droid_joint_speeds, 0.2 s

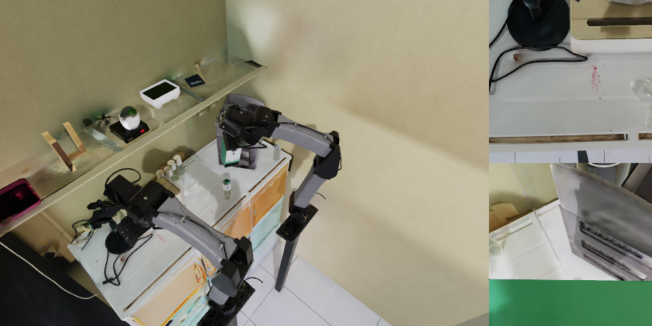R joints 30 77 96 -76 37 49, 300 -158 284, 68 -29 -68, -47 -88 -9, 62. L joints 12 77 98 -84 7 12, 276 262 253, 46 -2 -89, -2 -100 2, 92. Camera -212 374 946, 45 -52 -73, -76 -65 0

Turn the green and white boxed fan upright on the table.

[0.03, 0.36, -0.04, -0.08, 0.07, 0.68, 0.76, 0.00, 0.00, 0.00, 0.00, 0.00, 0.00, 0.00]
